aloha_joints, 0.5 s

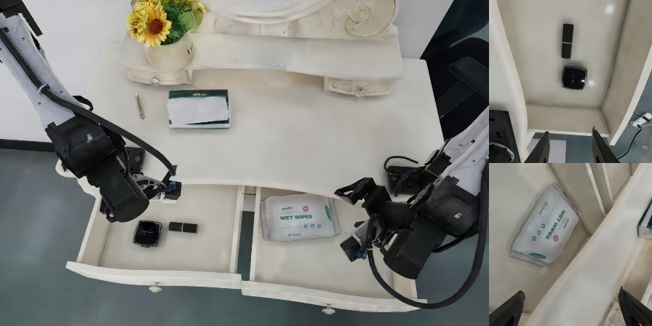R joints 146 82 39 -47 43 5, -104 -193 212, 38 56 -74, 49 56 67, 91. L joints -137 74 46 -63 0 -51, -136 270 227, 1 0 -100, -100 -9 -1, 39. Camera -384 0 908, 47 6 -88, 9 -100 -1
[-2.385, 1.287, 0.811, -1.108, 0.001, -0.899, 0.42, 2.546, 1.431, 0.672, -0.816, 0.749, 0.095, 0.99]

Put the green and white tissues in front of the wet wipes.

[-2.385, 1.287, 0.811, -1.108, 0.001, -0.899, 0.43, 2.154, 1.299, 0.757, -0.786, 0.500, -0.105, 1.00]
